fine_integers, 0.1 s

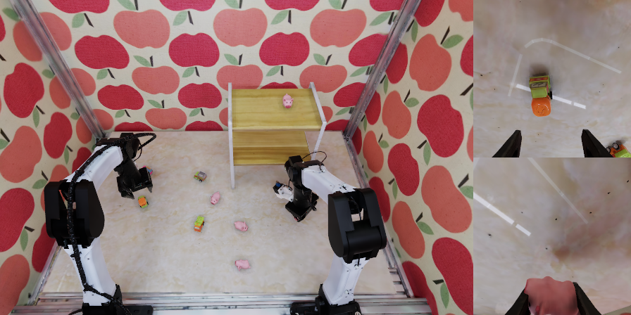R 304 -277 48, -8 -16 -98, 69 -72 6, 39. L 385 296 82, -2 -5 -100, 39 -92 4, 61. Camera -110 -40 890, 63 -1 -78, -2 -100 0
30377,-27727,4828,28057,11154,-2004,3907,38454,29569,8234,30341,6090,-425,6133

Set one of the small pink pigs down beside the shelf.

29028,-27361,4428,28395,11556,-2582,3510,38565,30469,7709,30678,6555,-305,6182
